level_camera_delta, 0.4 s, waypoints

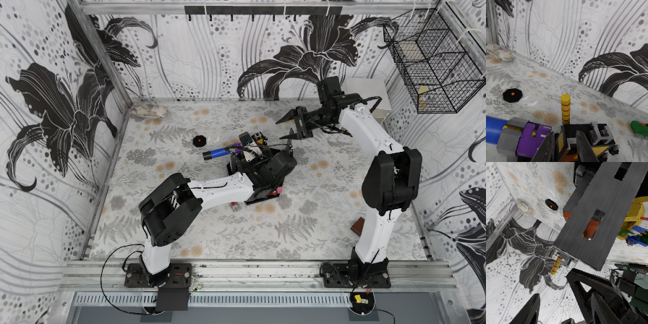R 123 686 537, -83 55 8, 23 48 -85, 50. L 12 711 500, -31 21 93, 89 -27 36, 19. Camera 903, -1 86 52, 100 1 0

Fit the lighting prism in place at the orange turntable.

R540491486500500500501 L500500500499500501501
